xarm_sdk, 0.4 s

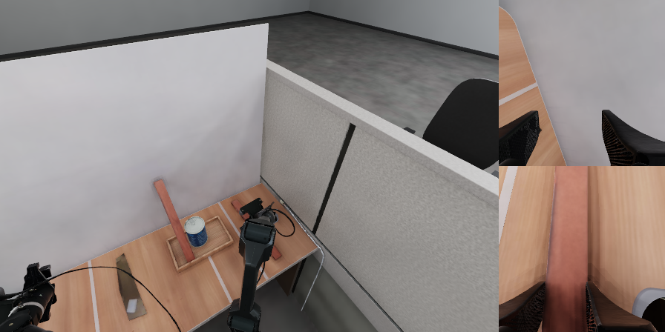R 360 -382 14, 52 4 -85, 8 -100 0, 35. L 347 318 268, 87 4 -49, 49 -22 84, 56. Camera -177 -71 973, 63 -36 -69, -49 -87 0
right.set_servo_cartesian([360.0, -382.5, 14.0, 180.0, -31.3, 4.7])
right.set_gripper_position(297)
left.set_servo_cartesian([347.5, 317.7, 268.0, 120.4, -12.5, 85.7])
left.set_gripper_position(474)

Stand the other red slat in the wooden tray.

right.set_servo_cartesian([360.9, -382.0, 53.2, 179.9, -31.1, 4.7])
right.set_gripper_position(0)
left.set_servo_cartesian([347.3, 317.7, 267.8, 120.5, -12.5, 85.7])
left.set_gripper_position(476)
